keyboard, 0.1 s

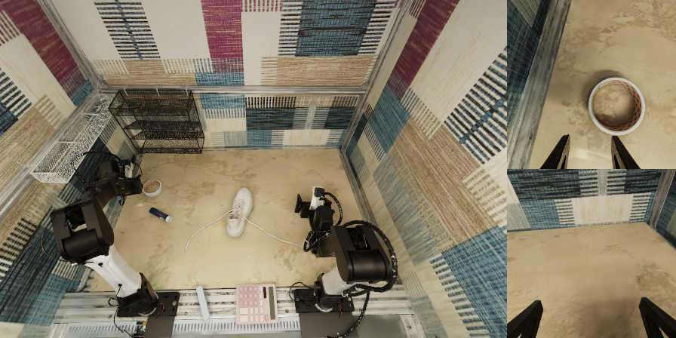R 235 786 482, 1 25 97, 100 5 -2, 93. L -536 796 546, -11 82 56, 98 0 18, 41. Camera 884, -1 78 63, 100 1 0

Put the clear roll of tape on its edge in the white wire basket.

L> w1 x1
